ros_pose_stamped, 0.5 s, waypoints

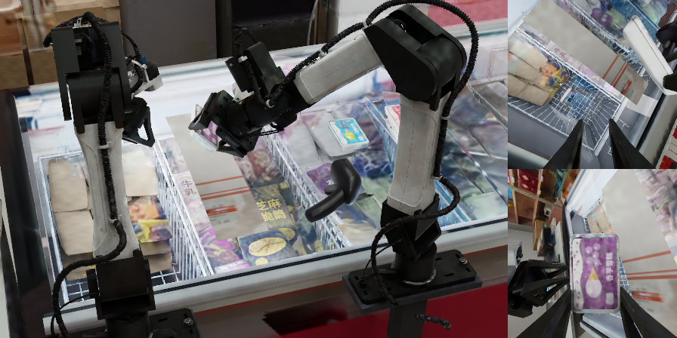R 353 15 539, 61 48 -63, -20 -67 -71, 60. L 390 127 530, 12 -50 -86, -80 -56 22, 34. Camera -874 312 1351, 78 -25 -58, -30 -95 0
right_pose: {position: {x: 0.3530, y: 0.0147, z: 0.5391}, orientation: {x: -0.875, y: 0.218, z: -0.266, w: 0.340}}
right_gripper: {position: 0.0601}
left_pose: {position: {x: 0.3901, y: 0.1272, z: 0.5299}, orientation: {x: 0.867, y: -0.421, z: 0.169, w: 0.207}}
left_gripper: {position: 0.0340}

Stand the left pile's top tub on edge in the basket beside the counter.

right_pose: {position: {x: 0.3459, y: 0.0421, z: 0.5386}, orientation: {x: -0.849, y: 0.247, z: -0.270, w: 0.381}}
right_gripper: {position: 0.0572}
left_pose: {position: {x: 0.3968, y: 0.0944, z: 0.5689}, orientation: {x: 0.917, y: -0.218, z: 0.131, w: 0.307}}
left_gripper: {position: 0.0343}
